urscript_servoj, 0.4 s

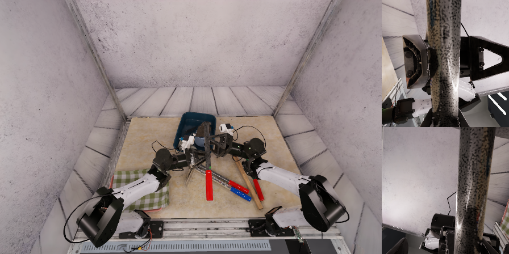R joints 30 81 42 56 -48 94, 275 -10 327, 20 96 21, 19 17 -97, 66. L joints -36 74 34 51 45 -89, 224 -1 297, 14 -98 14, -17 11 98, 22. Camera -138 70 896, 66 0 -75, -1 -100 -1
servoj([0.5166, 1.4098, 0.7306, 0.9809, -0.8327, 1.6415]) # right
rq_move(74) # right
servoj([-0.6247, 1.2836, 0.5955, 0.8851, 0.7919, -1.5598]) # left
rq_move(195) # left

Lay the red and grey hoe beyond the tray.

servoj([0.3486, 1.3819, 0.6864, 0.7224, -0.7925, 1.4072]) # right
rq_move(119) # right
servoj([-0.4991, 1.3747, 0.7913, 0.4252, 0.6910, -1.0875]) # left
rq_move(255) # left
